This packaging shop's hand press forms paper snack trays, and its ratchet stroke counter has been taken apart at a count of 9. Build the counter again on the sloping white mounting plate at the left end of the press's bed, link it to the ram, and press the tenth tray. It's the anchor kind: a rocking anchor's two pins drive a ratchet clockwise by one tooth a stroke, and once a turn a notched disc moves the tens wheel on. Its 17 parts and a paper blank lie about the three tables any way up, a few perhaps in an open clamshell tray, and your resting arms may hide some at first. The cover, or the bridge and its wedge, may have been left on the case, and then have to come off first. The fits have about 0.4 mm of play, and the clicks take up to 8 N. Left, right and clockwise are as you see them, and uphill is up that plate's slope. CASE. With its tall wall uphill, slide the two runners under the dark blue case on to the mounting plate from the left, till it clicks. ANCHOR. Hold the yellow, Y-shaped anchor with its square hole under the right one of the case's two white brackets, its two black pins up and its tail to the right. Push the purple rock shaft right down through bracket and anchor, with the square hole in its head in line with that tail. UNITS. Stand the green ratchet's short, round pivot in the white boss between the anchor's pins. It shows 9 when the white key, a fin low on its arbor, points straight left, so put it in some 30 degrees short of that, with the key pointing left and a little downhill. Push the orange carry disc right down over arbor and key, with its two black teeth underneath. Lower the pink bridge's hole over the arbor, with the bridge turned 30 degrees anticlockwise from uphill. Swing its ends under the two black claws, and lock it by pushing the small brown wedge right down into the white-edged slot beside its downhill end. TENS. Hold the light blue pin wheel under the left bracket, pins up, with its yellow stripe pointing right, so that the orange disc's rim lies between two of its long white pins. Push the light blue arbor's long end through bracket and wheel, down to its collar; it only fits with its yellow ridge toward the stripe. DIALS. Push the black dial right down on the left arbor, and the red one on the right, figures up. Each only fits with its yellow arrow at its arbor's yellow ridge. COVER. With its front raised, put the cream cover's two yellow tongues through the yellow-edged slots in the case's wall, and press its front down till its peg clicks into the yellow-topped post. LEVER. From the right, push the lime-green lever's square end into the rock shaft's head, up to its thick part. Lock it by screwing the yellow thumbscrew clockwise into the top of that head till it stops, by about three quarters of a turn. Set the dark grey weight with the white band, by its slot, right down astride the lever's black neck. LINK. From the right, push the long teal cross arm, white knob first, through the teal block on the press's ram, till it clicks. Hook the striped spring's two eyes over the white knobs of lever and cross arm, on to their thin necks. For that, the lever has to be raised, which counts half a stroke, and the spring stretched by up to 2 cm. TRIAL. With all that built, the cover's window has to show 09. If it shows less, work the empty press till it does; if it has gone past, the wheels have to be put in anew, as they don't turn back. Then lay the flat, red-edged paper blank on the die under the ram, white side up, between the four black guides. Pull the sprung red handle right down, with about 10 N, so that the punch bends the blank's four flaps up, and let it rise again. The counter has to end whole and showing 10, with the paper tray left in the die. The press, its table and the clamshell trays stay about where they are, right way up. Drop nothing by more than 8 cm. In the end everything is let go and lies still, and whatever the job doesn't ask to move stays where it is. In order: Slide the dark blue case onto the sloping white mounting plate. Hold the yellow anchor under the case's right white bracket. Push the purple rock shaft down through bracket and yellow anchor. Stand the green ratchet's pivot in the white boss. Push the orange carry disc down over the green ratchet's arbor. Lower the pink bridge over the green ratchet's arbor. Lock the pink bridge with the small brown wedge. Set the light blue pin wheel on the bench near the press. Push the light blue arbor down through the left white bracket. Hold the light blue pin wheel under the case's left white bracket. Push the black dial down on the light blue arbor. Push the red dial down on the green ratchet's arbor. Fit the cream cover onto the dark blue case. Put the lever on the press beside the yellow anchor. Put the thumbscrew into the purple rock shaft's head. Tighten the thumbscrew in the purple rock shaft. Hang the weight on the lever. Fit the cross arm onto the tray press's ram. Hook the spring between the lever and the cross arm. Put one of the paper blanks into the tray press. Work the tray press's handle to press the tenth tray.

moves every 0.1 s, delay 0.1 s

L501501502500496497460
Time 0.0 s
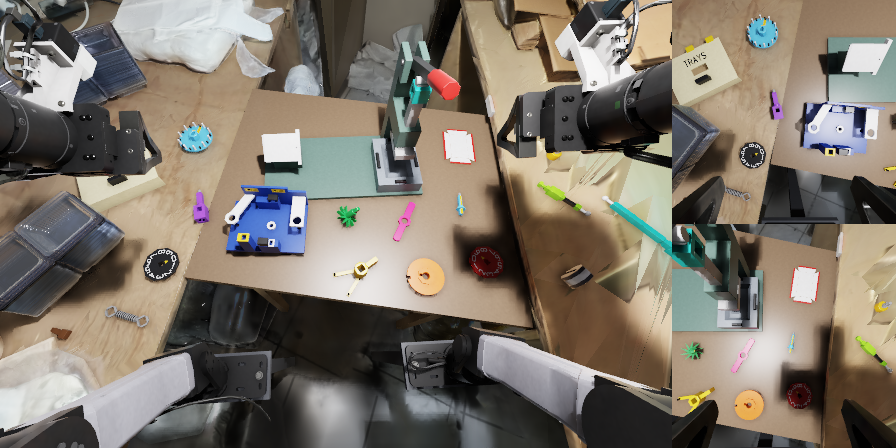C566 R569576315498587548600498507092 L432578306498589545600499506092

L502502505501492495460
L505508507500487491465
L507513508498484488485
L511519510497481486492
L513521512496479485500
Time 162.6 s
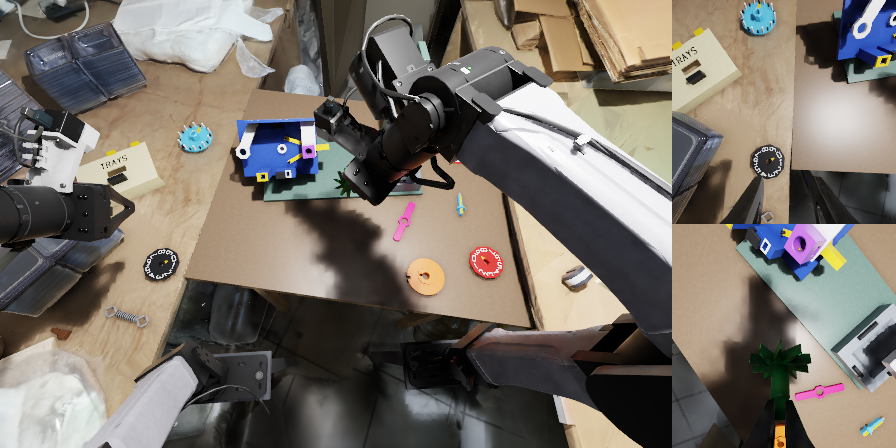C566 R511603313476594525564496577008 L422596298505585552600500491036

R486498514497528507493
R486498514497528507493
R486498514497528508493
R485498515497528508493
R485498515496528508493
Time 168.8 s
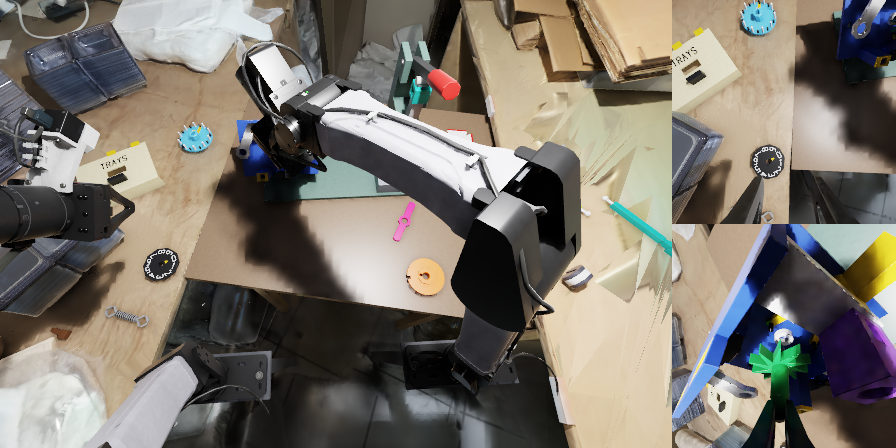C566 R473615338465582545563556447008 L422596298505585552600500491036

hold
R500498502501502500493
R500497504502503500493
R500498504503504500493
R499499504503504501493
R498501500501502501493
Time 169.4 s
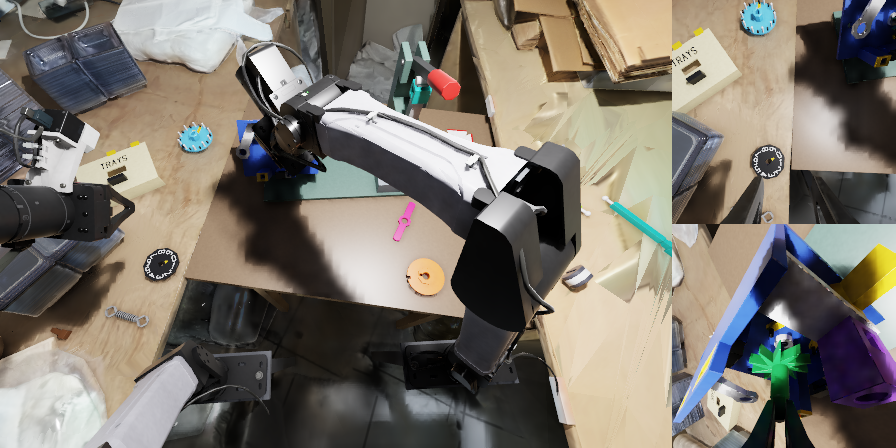C566 R473615339467582547563556447008 L422596298505585552600500491036

R497502497
R497500497
R497499498
R497497498
R497497498
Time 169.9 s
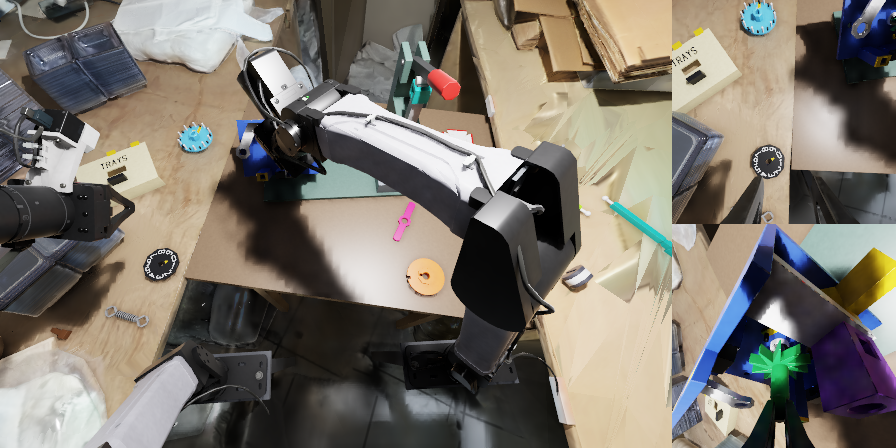C566 R474616339468582548563556447008 L422596298505585552600500491036

R497497498
R497497498
R497497499
R498497499
R498498499
R498497499
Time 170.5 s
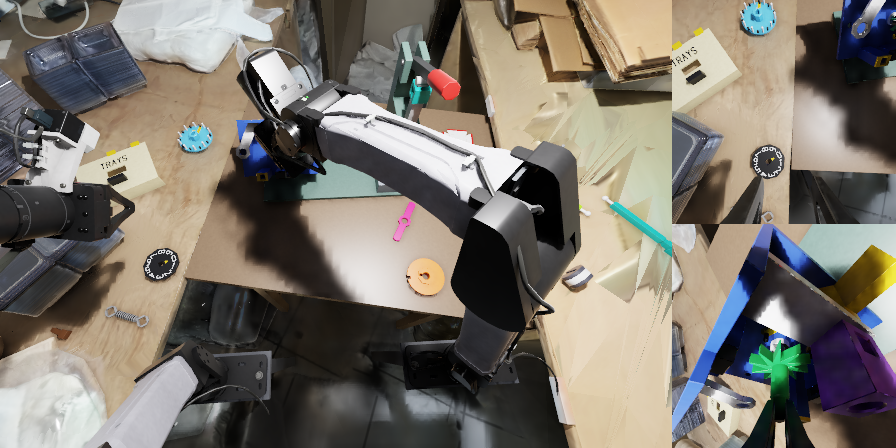C566 R474616339467582548562557445008 L422596298505585552600500491036

R498497499
R499497499
R500497499
R500498499
R500498499
R500498499
R500498499
R500498499
R500498499
hold
hold
R501498500
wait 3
R501499499499499499493
R502499497
R501499497
R501499497
R500498498
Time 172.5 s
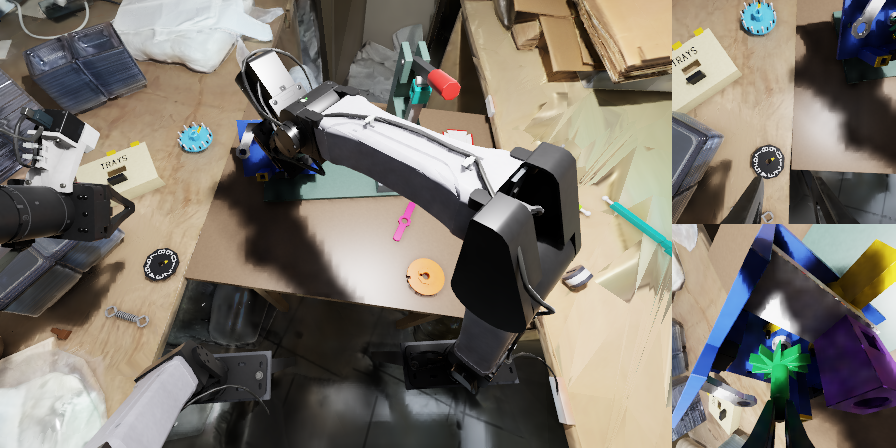C566 R473616339467581548562557446008 L422596298505585552600500491036

R499497499
R499497499
R499497499
R498496499
R498496500
R498496500
R498496500
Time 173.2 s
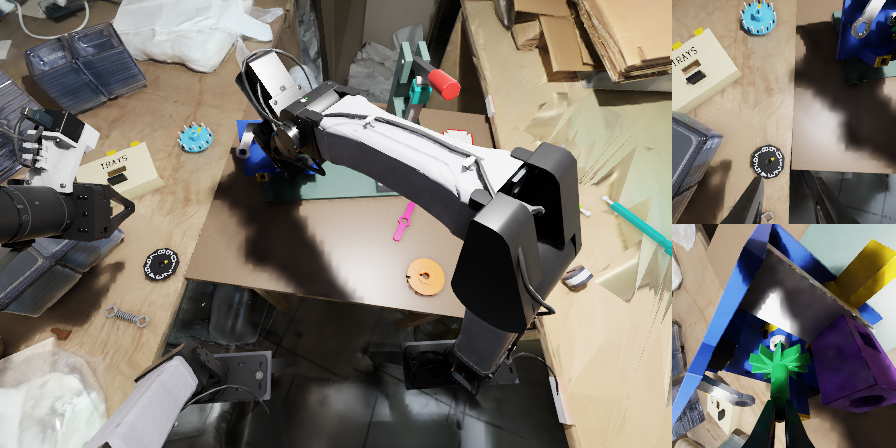C566 R473616339467582548562557446008 L422596298505585552600500491036

R498497500
hold
R499503499
R500504500
R499504500
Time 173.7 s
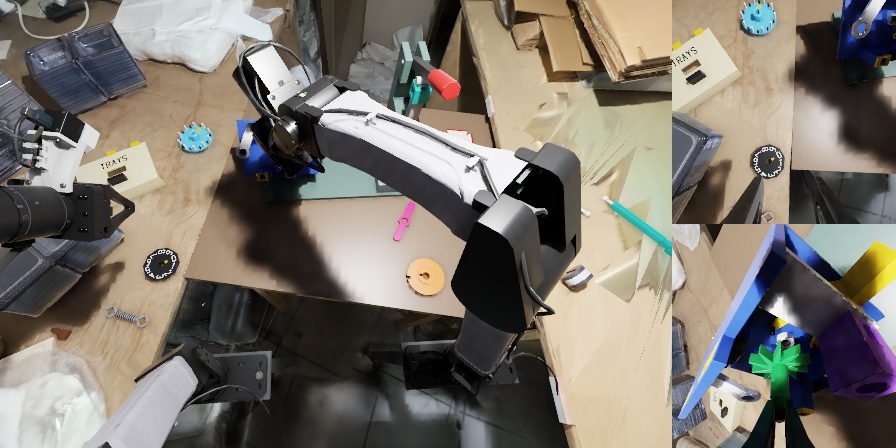C566 R473614338467582548562557446008 L422596298505585552600500491036

R499503501
R499503501
R499503501
R499504500
R500505500
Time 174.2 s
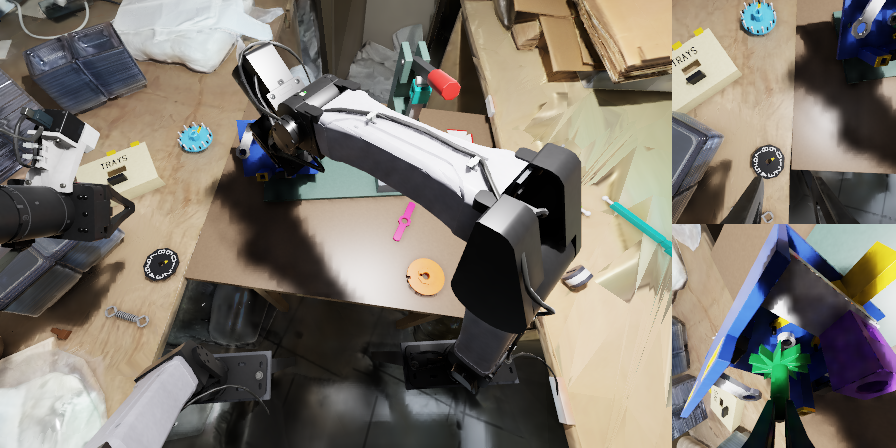C566 R473614339467581548562557446008 L422596298505585552600500491036

R500505500
R500504500
R500504500
R500504500
R500504500
R500504500
R500503500
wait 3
R500503500
R500504500
R500506500
R500508500
R500509500500500499493
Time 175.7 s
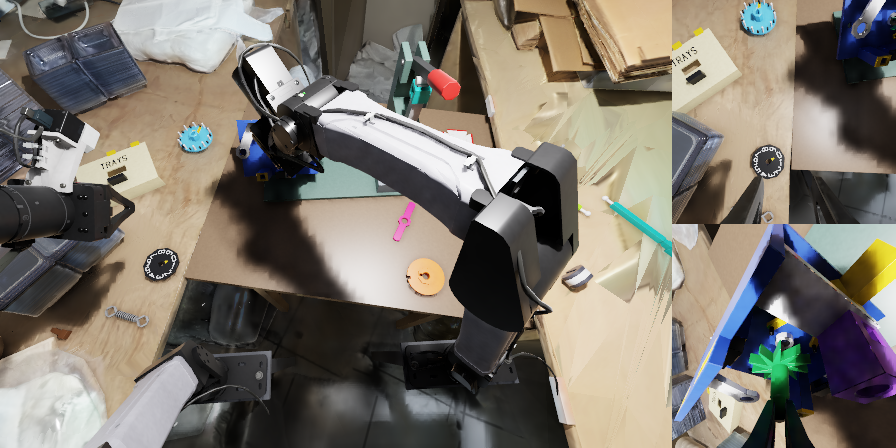C566 R473615339467582547562556446008 L422596298505585552600500491036

R499510501
R499510501499500499493
R499509501
R499506501
R500505501
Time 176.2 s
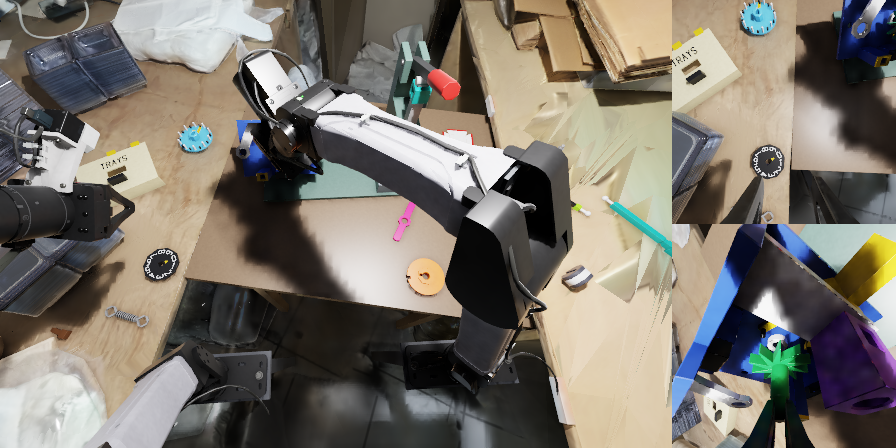C566 R473617338468583546563555445008 L422596298505585552600500491036

R499505501
R499505501
R497503503502499501493
R496501505503499502493
R499502504
R501503502501500501493
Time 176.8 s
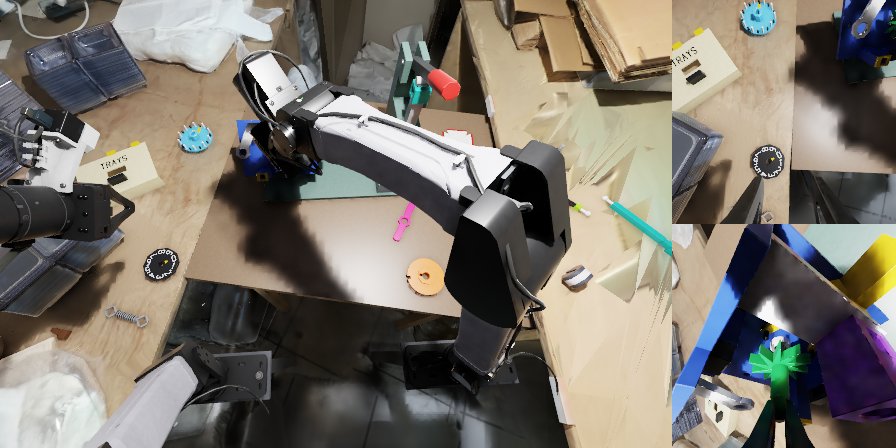C566 R472618339468582547563556446008 L422596298505585552600500491036

R501501502
R502500501
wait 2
R500500501501499502493
R498500503
R498500504
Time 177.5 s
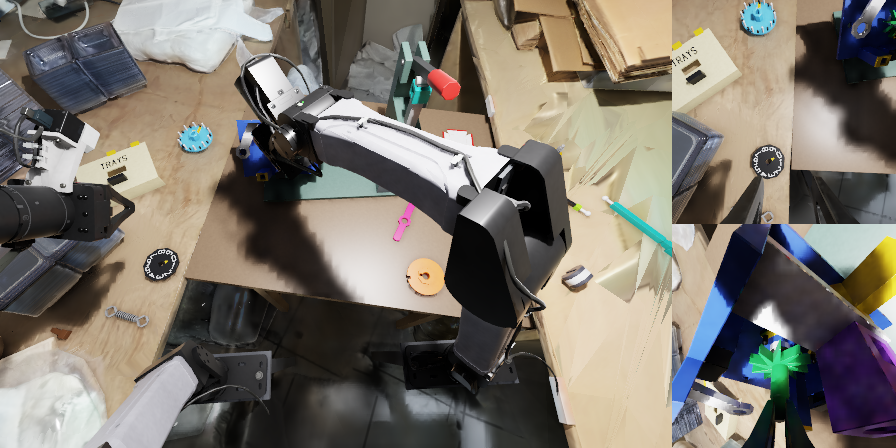C566 R472619340468581549562557446008 L422596298505585552600500491036

R498500504
R499502504
R500503503499500500493
R499503503
R499502502
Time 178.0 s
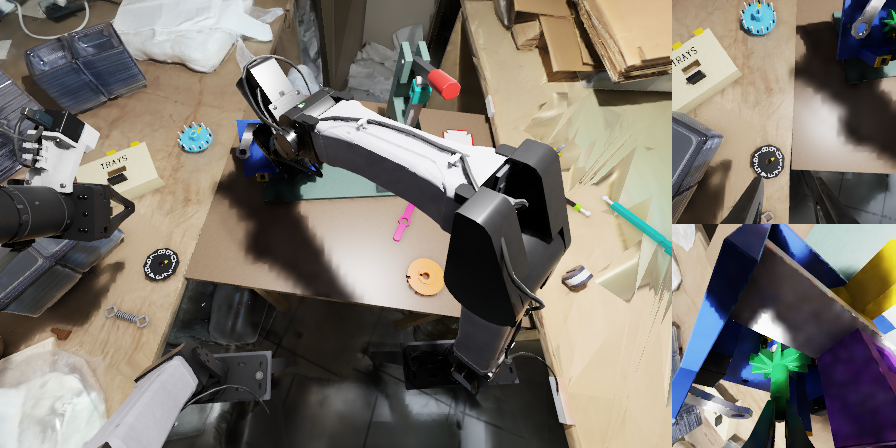C566 R472619341467581549563557447008 L422596298505585552600500491036

hold
hold
R500500500
R500499499
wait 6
R500499499500500500514
R500499499500500500512
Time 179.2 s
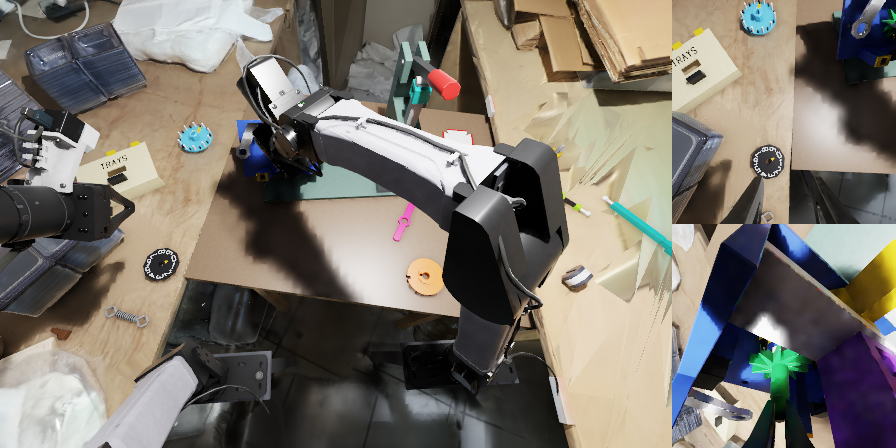C566 R472619341467581548563557447008 L422596298505585552600500491036

R501499499500500500510
R502497501
R503496501
R503496501
R505496499501502499500 L502500504500501501540
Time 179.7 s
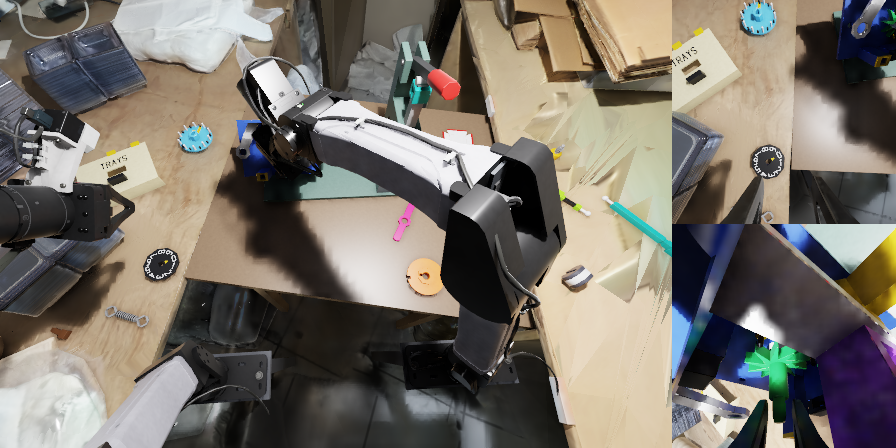C566 R472621340466582546563556446019 L422596298505585552600500491036

R508496497500502498500 L505501508500502502540
R511492492500501497500 L514503515499508502538
R514486489500500496500 L523505521498512502518
R520478483501499494500 L530506524498515502509
R527471479501498493500 L533504525498516503500
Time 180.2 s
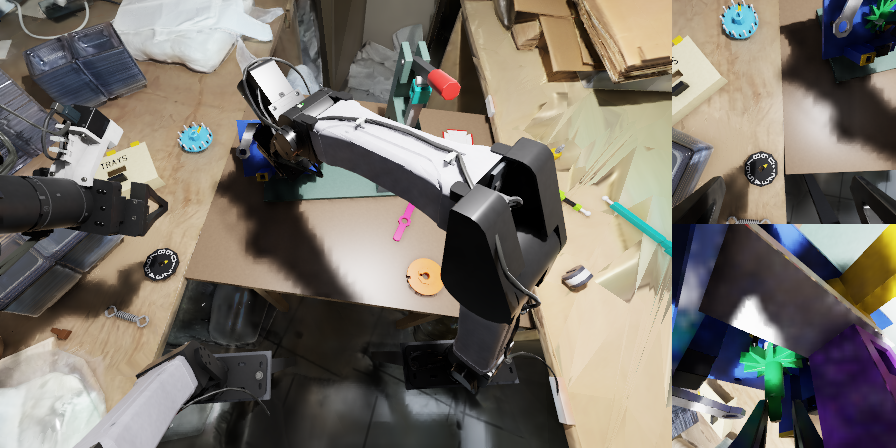C566 R473621339467583545564555446019 L428598301511586549598499480092

R528468478502497493500 L529501522499513503500
R533468475502496491500 L529500521500513503500
R537471473502494490500 L529497520501512504500
R539474471502493489500 L532496520502513504500
R542475470502493488500 L534497519502513504500
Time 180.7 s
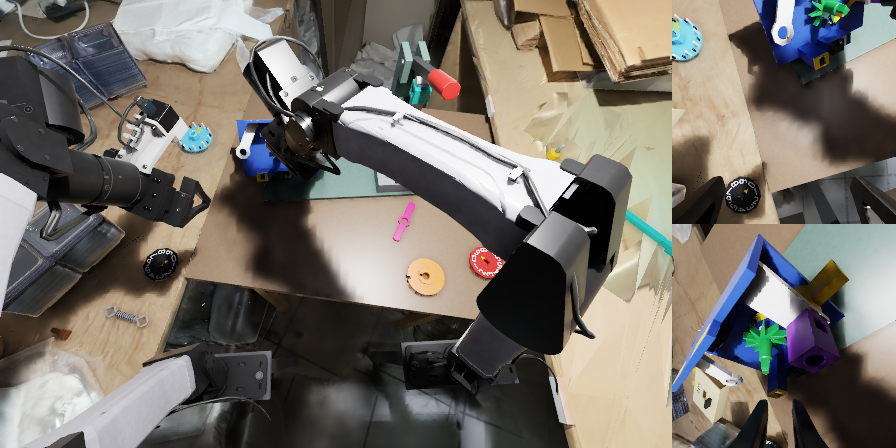C566 R481610332470585544570551450019 L443602307521589540591497459092

R542475469502492488500 L534498517501513504500
R544476469502492488500 L535498516501513504500
R536484476501494490500 L523496514502509503500
R536485477500495491500 L525497511502509503500
R538484475500495491500 L530498509502510503500
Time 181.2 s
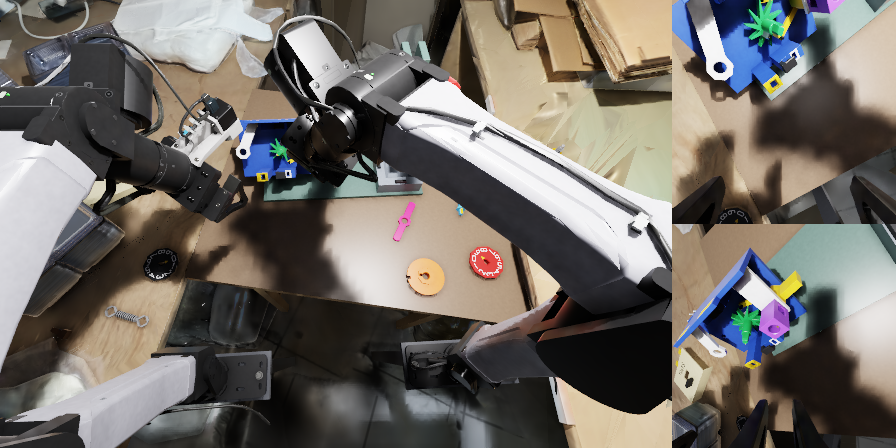C566 R491601322474586543579545458019 L457604311526591533582498442092

R540482472499494491500 L538499509502513503500
R542474472499494492500 L540499508502513503500
R541470475499495493500 L538499507502512503500
R538468477498496494500 L537499506502512503500
R534461481500496497500 L536499504502511503500
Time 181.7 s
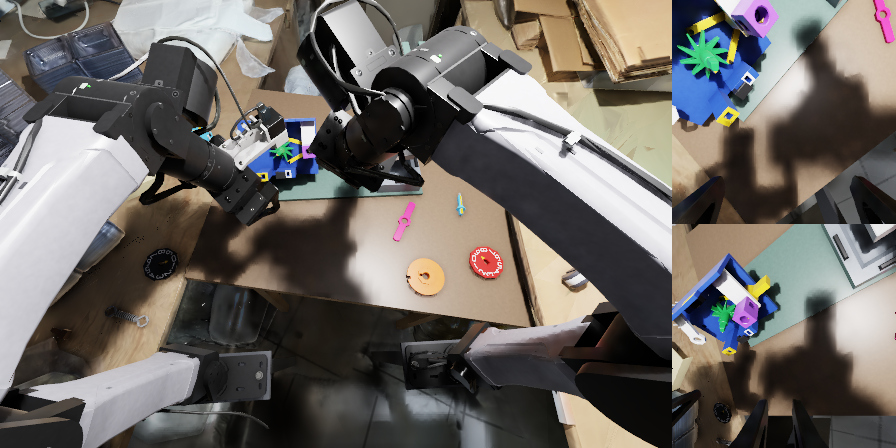C566 R504594315479589540585536463019 L472607311530592525569498427092

R532456481501495499500 L535500502502511503500
R532454481501495500500 L535500501503511503500
R523467484500496500500 L524498503503507502500
R524471486502494499500 L527498502503507502500
R527472488503492498500 L532499499503509502500
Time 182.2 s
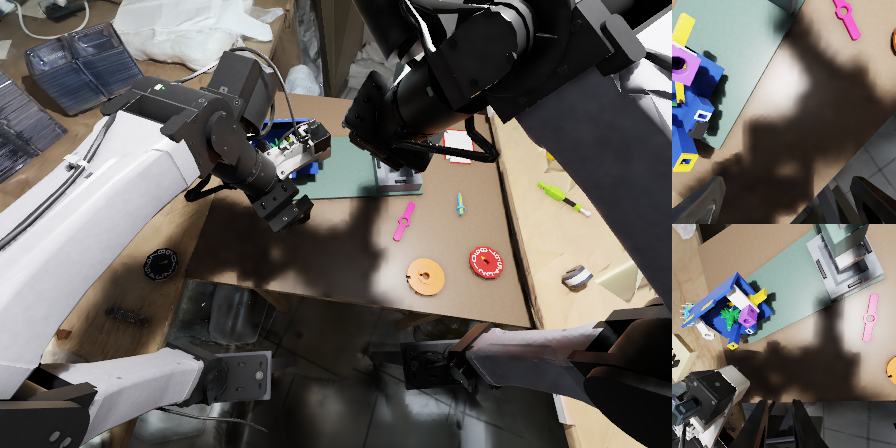C566 R513579312479589540587536466019 L484609308531593518556498417092

R526473491504492499500 L532499498503509502500
R528474498507490499500 L535501495503510502500
R529481503509487498500 L535501494503511502500
R523486504508488498500 L530499497503509502500
R525493505508487497500 L532500494503509502500
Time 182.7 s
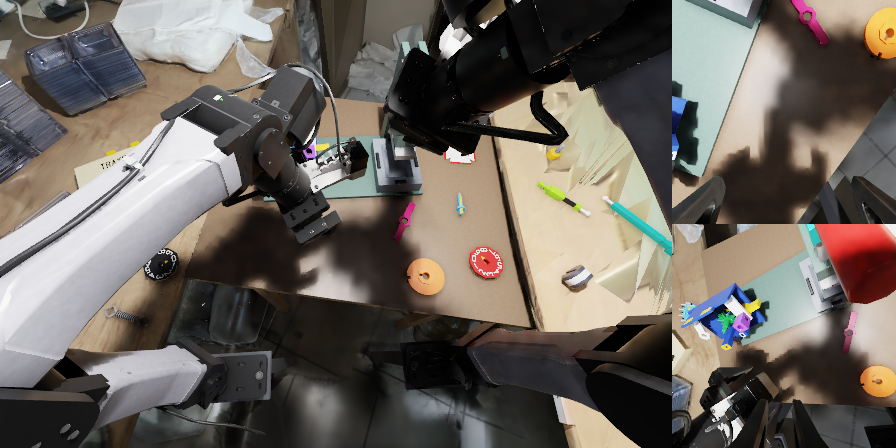C566 R524573314479588542590534474019 L497612303531594512542498409092

R528500506508485495500 L533501493503510502500
R523501505507488496500 L528500494503508501500
R525503506507488496500 L530501495503508501500
R526505507508486496500 L532502496503508501500
R520503505507489497500 L527500498504506501500
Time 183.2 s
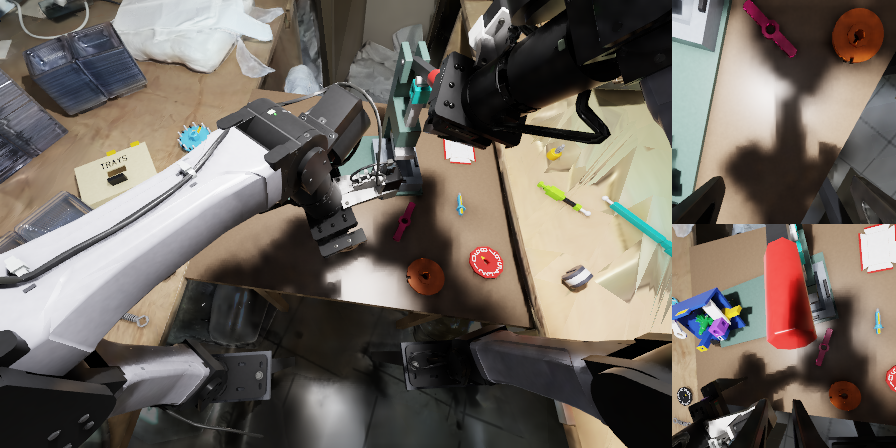C566 R536576317481589542595528485019 L507614298530595508530498405092

R523503505508489496500 L530503498504506501500
R523503505509487496500 L531504500504506501500
R530507502509487496500 L537507499503507501500
R533507502509487495500 L540509498503507501500
R528506501510485495500 L537509498503506501500
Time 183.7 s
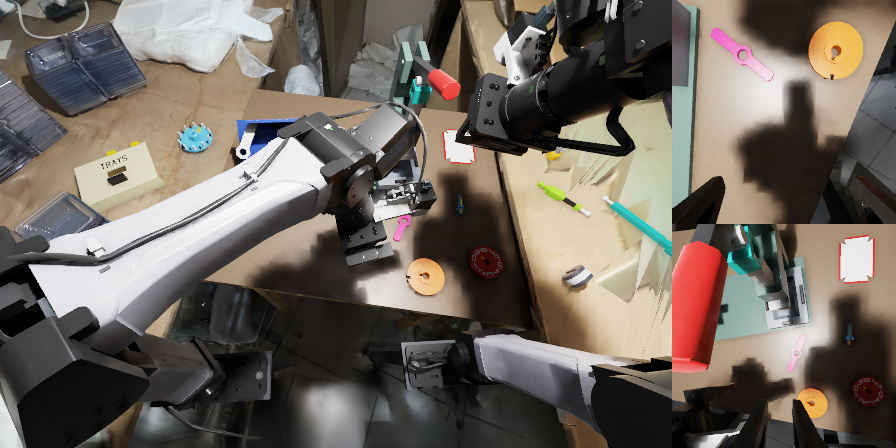C566 R549581318484590541598521493019 L519618295529596504519498402092

R526506501510485495500 L535508498503506500500
R525506499510486495500 L533507497503505500500
R524506498510486495500 L532508496503505500500
R522505497510487495500 L530508495504505500500
R521505497510487495500 L529508495504505501500
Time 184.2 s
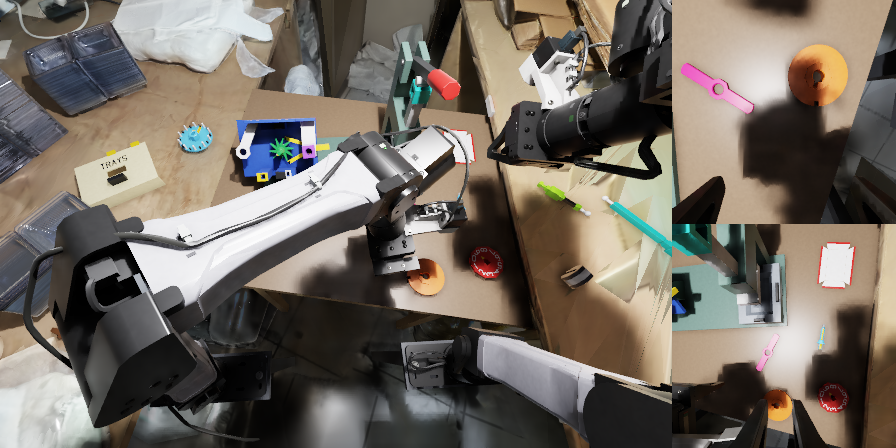C566 R563587316485590541599515504019 L530623292528596501510498400092

R519504497510488495500 L527507495503504501500
R518504497510488495500 L527507496503504500500
R516504496510489495500 L524507495503503500500
R514504496510490495500 L522507495503503500500
R512503496510490496500 L521506495503503500500
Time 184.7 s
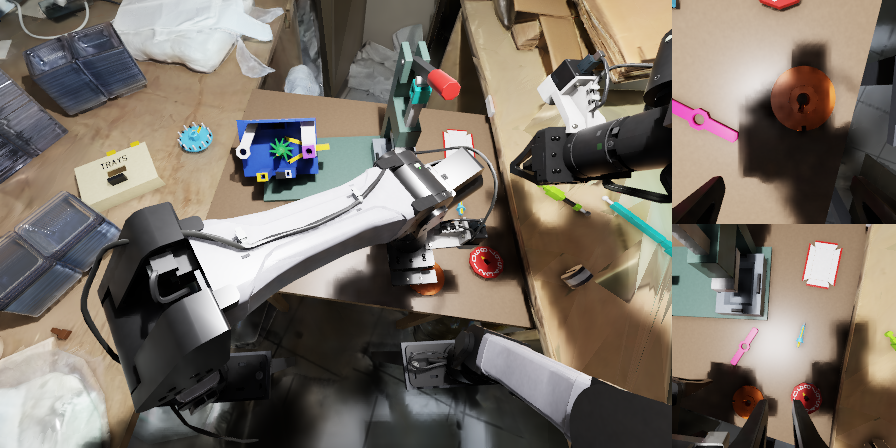C566 R573591313486589543599509514019 L538628288527596499503499400092

R512502496510491496500 L520506496503503500500
R511502497509492496500 L519505497503503500500
R509502497509492496500 L518505497503502500500
R507502498509493497500 L516504497503502500500
R506501498508494497500 L515504497503502500500
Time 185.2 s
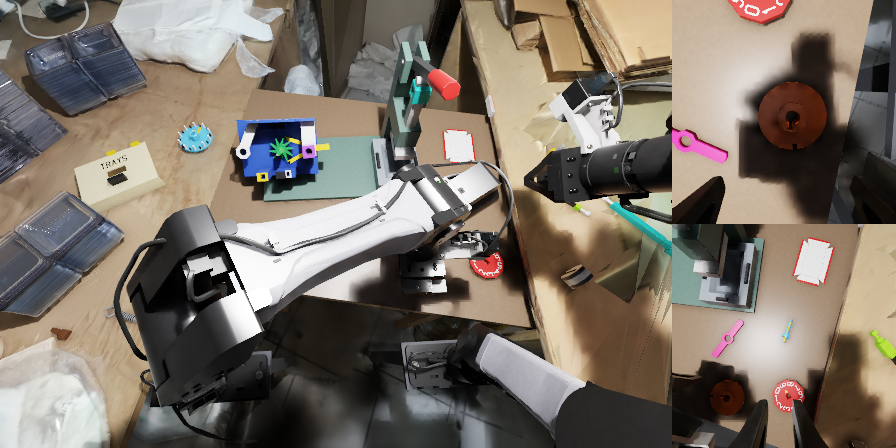C566 R579595310487588545598504520019 L543630285526597498499499400092

R503499499508495498500 L513502499
R502498500508496498500 L512502500
R502499499507496498500 L511501500
R501498500507497499500 L510501500
R500499500506498499500 L509501499502501501500
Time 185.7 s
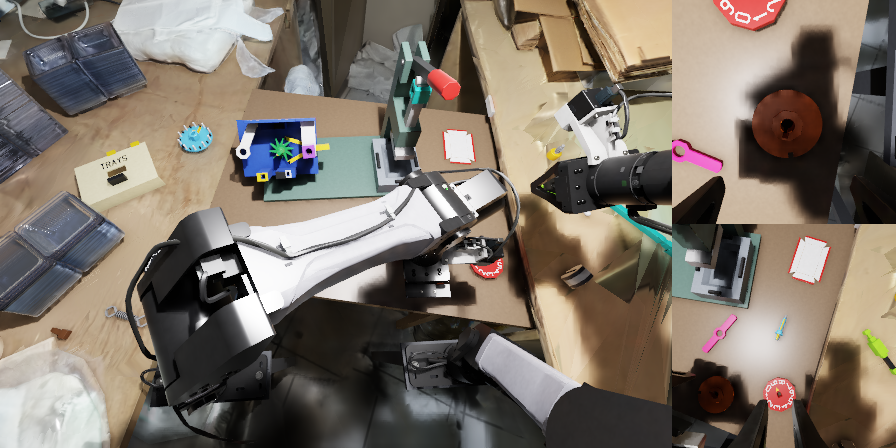C566 R582596308488588547597501523019 L545632284526597498497499400092

R500499500506498499500 L507501499
R499499499505499500500 L507501500
R499499498504500500500 L505501499
R498499499504500500500 L505501499
R497499500504500501500 L505501499
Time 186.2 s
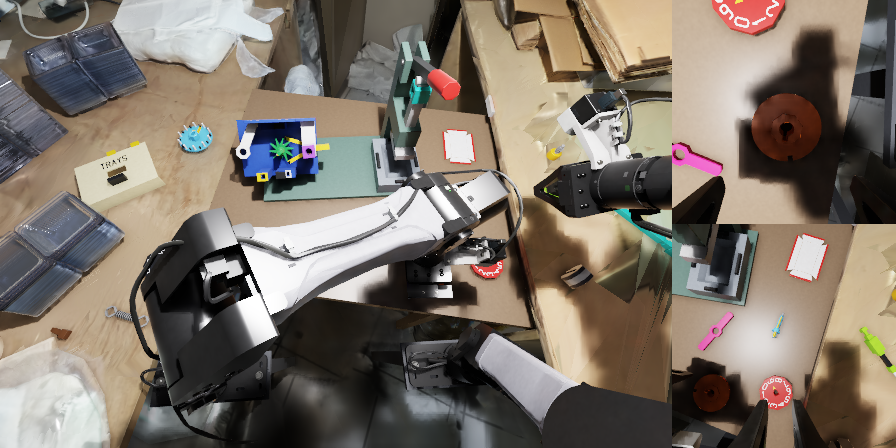C566 R583597307488588547597500523019 L545632284526596498497499400092

R497498500504500500500 L505501500
R497498500504500500500 L503501500
R497498500505500500500
R497498500505499500500
R497497501504499500500
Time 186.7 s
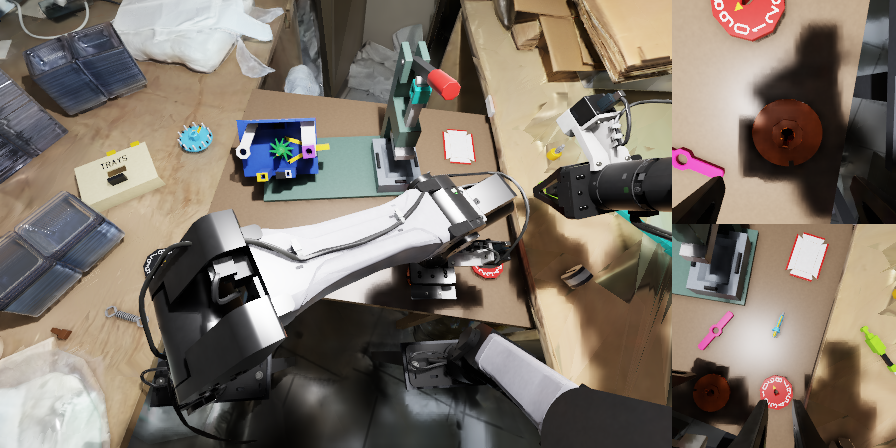C566 R583597307489587547597500523019 L547632284526597500496501400092

R499497503503499500500
R499499503 L499501499
L499501498
L499501499
hold
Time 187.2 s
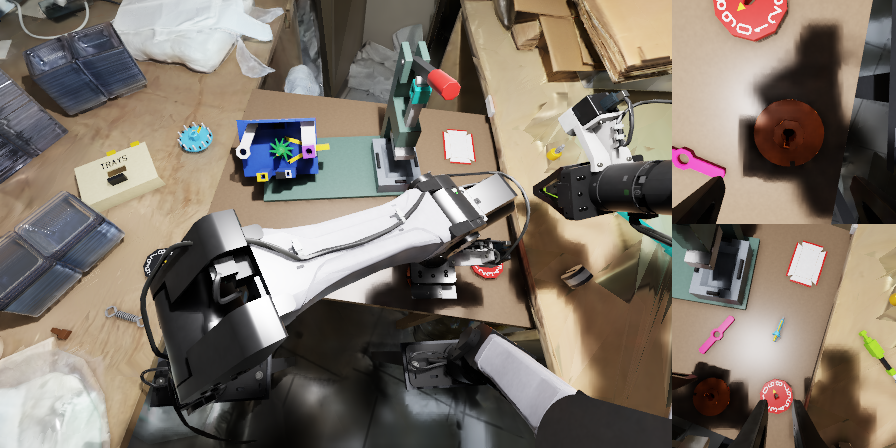C566 R583596307488586550597499524019 L547632284526597500496501400092

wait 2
L503502502500498499500
L507504504501496497500
L508510504501493497500
L509516503501492497500
L509522502501492498500
L507527500500493499500
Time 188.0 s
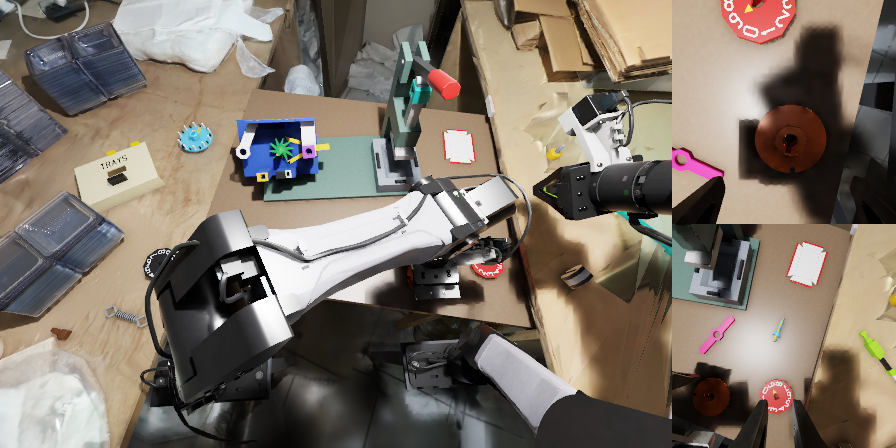C566 R583596307488586550597499524019 L549634284527596501502501400092

L505527499500494499500
L505524500501495499500
L505521500501497498500
L506519501
L504515501
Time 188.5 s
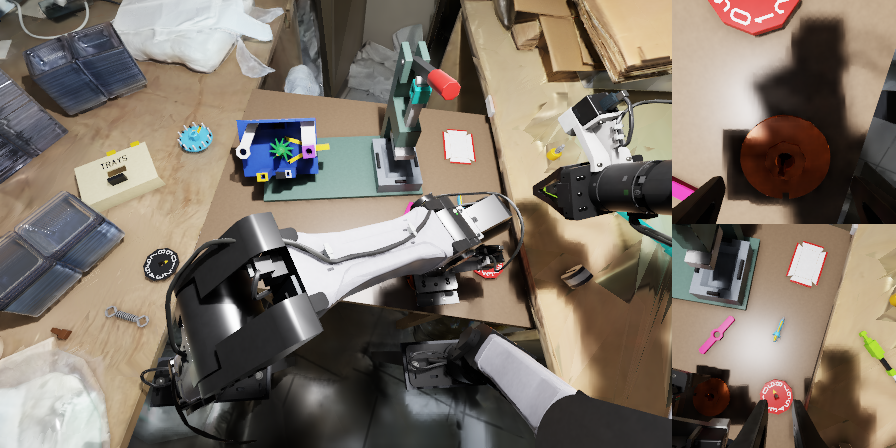C566 R583596307488586550597499524019 L550641283525597502507500400092

L503514501501500499500
L503514501
L502513500
L502513500
L501513500
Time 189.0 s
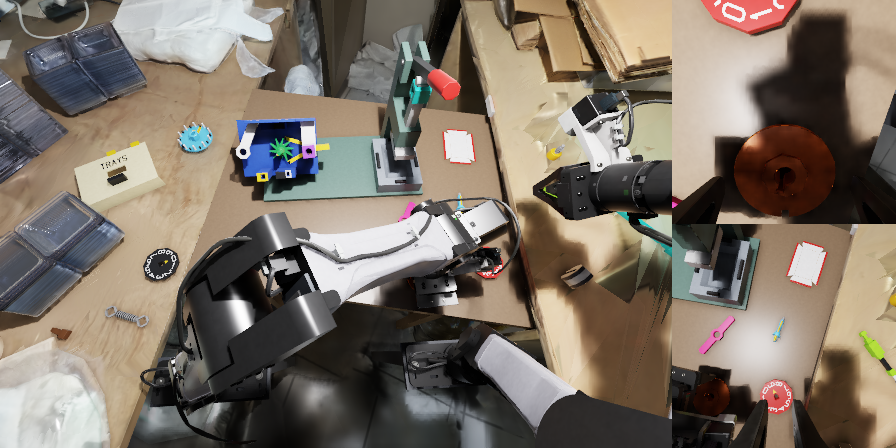C566 R583596307488586550597499524019 L551645283525597502508500400092

L499513500500501500500
L497513499499501501500
L497511499
L497508499
L498506500
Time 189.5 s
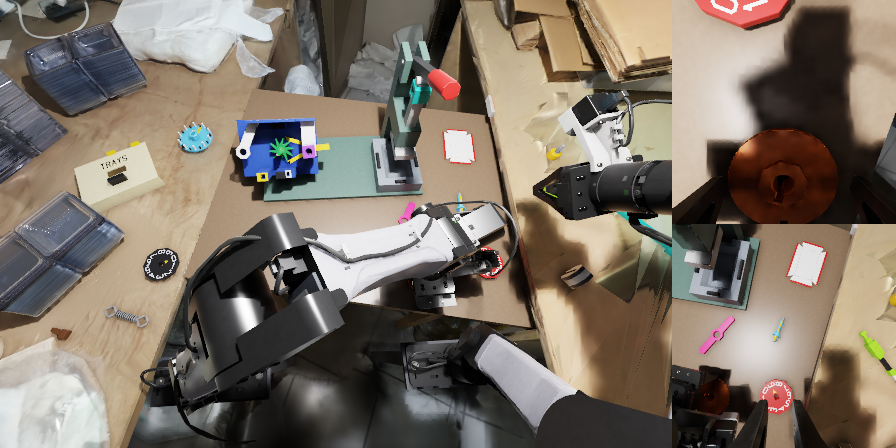C566 R583596307488586550597499524019 L551647283524597501507499400092

L498506500
L498506500
L498506500
L498506500
L499504501
L501502501
L501500502
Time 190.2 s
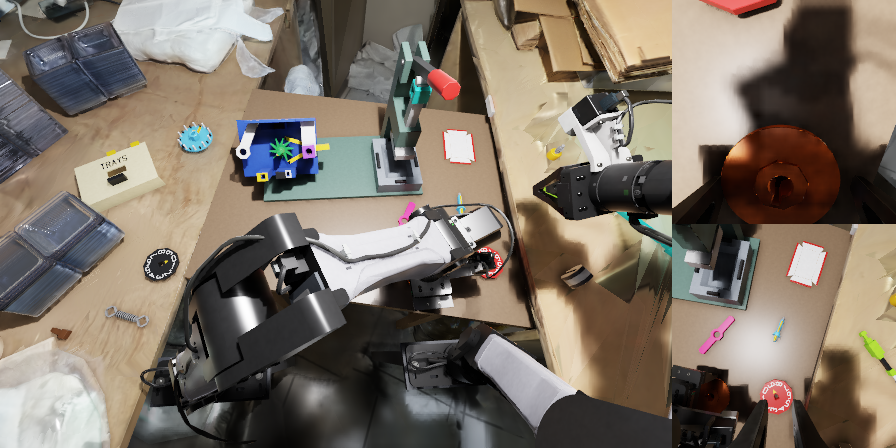C566 R583596307488586550597499524019 L550648282524597501507499400092

hold
hold
hold
hold
L500500500500500500460
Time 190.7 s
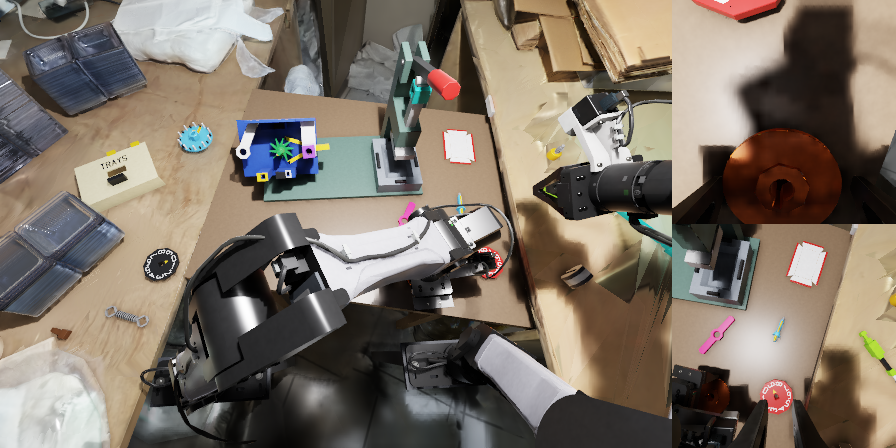C566 R583596307488586550597499524019 L550648283524597501507500400092

L500500499500500500460
L500500499500500500460
L500499500500500500460
L500499500500499500460
L496497498499500502490
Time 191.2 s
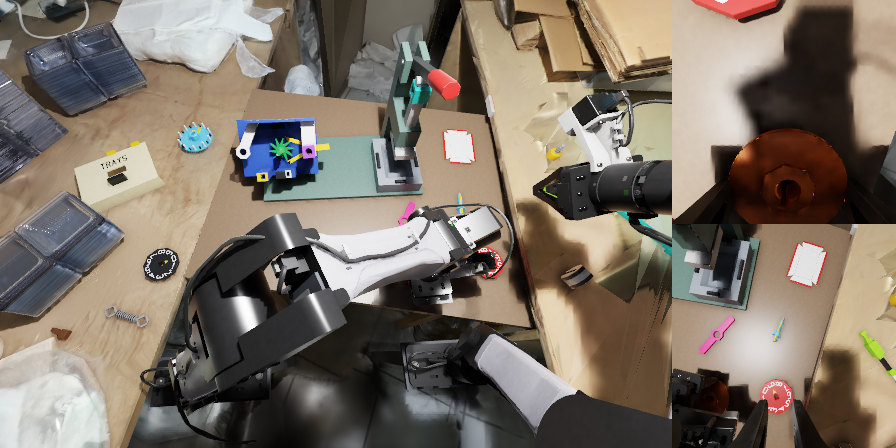C566 R583596307488586550597499524019 L550648283524597501507500400077

L492496496498500504490
L491486496498499504490
L491477496498500504490
L497471499500500501490
L504465502501500498490
L506468502502500496490
L504472502502500497490
L501476500
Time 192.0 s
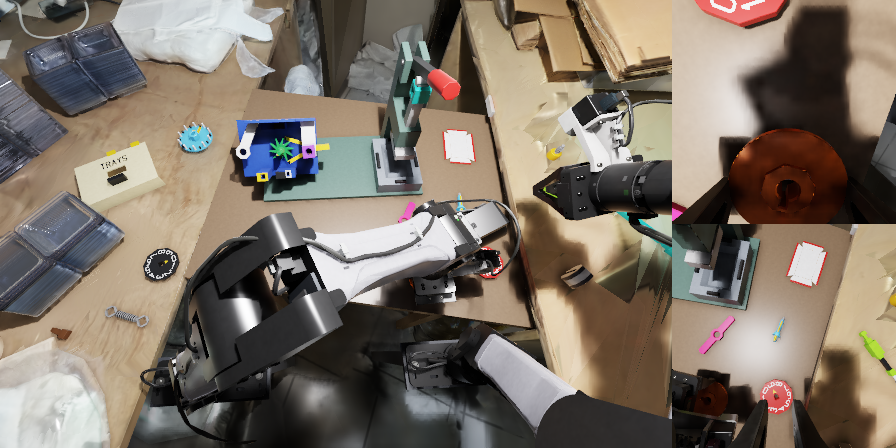C566 R583596307488586550597499524019 L550646283523597501507499400077

L500476501
L501476501
L501476501
L502478501501500497490
L501482502501499497490
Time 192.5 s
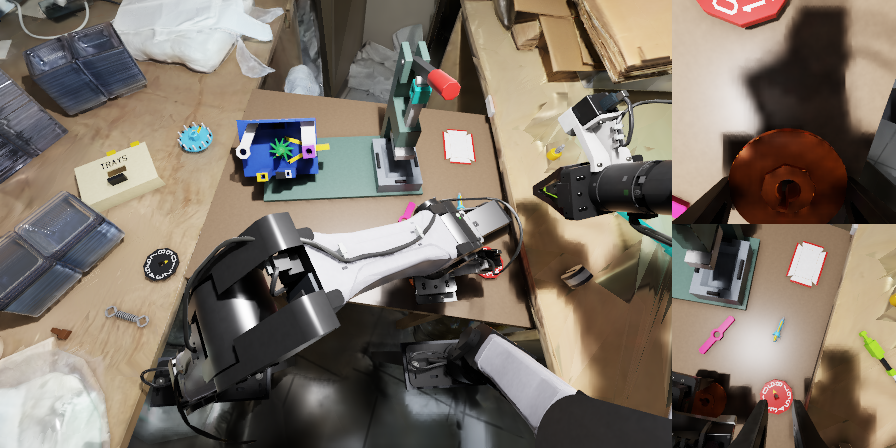C566 R583596307488586550597499524019 L550643283523597501507499400077

L500489501
L500497500
L500502499
L500503500
L501503500
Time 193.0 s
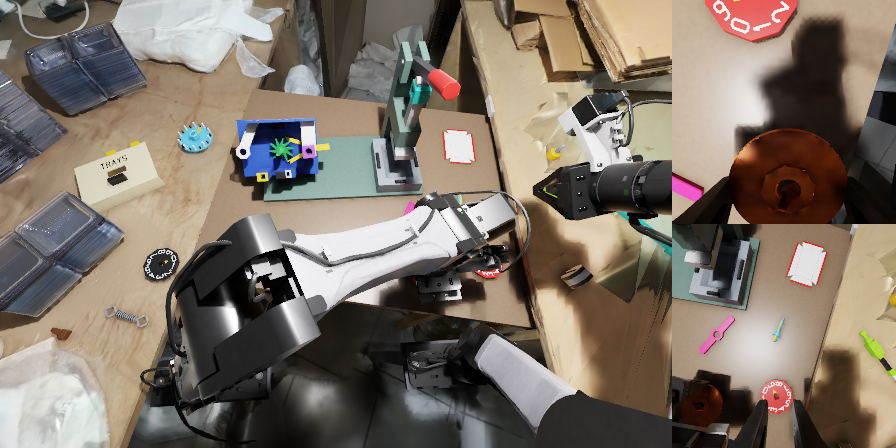C566 R583596307488586550597499524019 L550639283525597502507500400077

L501502501
L501502500
L501502500
L501502500
L500502500
L500502500
L500502500
L500502500
L500502500
L500502500
L500502500
L500502500
L499499507502499499490
L499495513505497497490
L492488524508493495490
L486481534511490492490
L479473539513488490490
L478466541514488488490
L483467536514489488490
L481470534514489489490
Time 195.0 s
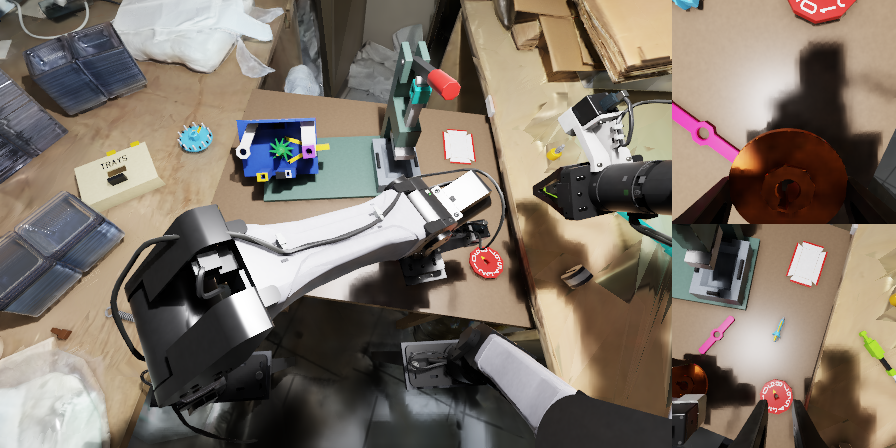C566 R583596307488586550597499524019 L542634293529595513519507402077

L477474532514489490490
L478477529512490491490
L476474530513489491490
L475472530514489490490
L478476526513490491490
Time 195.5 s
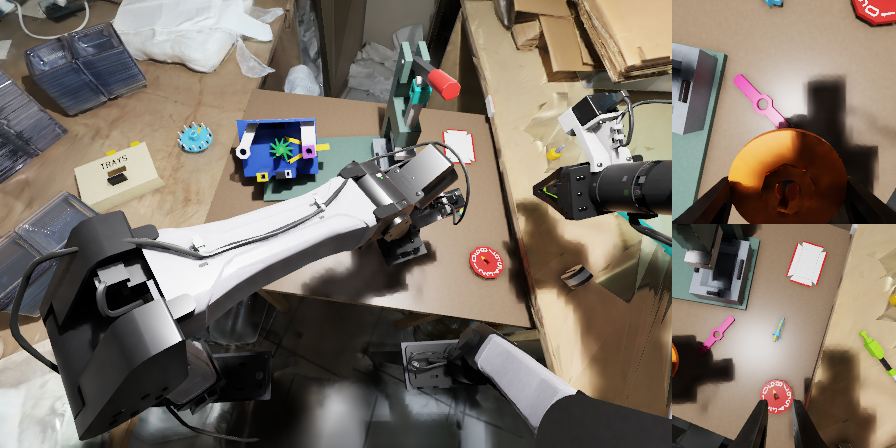C566 R583596307488586550597499524019 L532626302533591526532516407077

L475475526514489491490
L474474527515488490490
L477478522514490492490
L474476523515489491490
L472475524516488491490
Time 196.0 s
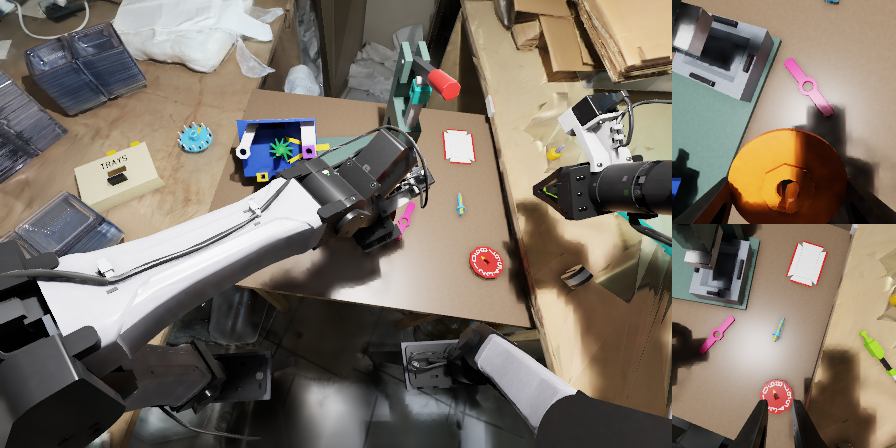C566 R583596307488586550597499524019 L521620308534585540545523413077

L477479520513490492490
L475477521514489492490
L473476521515488492490
L465477520516486492490
L461475520517485491490
